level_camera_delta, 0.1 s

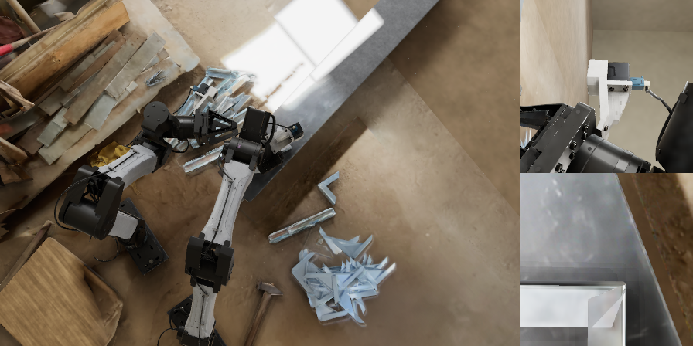R 45 1172 292, 42 89 20, 45 -1 -89, 15. L -66 1067 325, 100 1 -3, 1 -100 3, 49. Camera 1319, 0 98 20, 100 0 0

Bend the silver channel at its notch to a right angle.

R500500500500500500485 L500500500500500500501
